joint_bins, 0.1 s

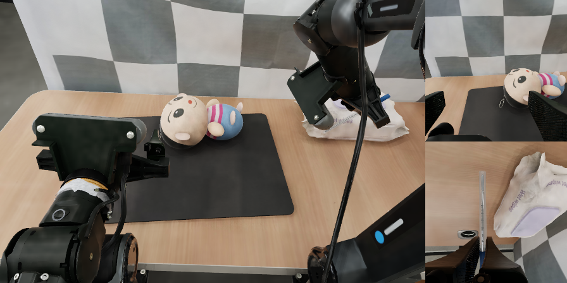R joints 8 85 -52 -44 61 -73, 286 -245 139, 24 -57 -78, 96 25 11, 7. L joints 1 -1 0 -2 18 7, 177 160 153, 98 3 -21, 1 -100 -6, 100. Camera -156 11 467, 72 2 -69, 4 -100 1

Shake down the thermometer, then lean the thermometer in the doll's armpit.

131 113 131 128 130 125 0 128 128 128 128 128 128 255
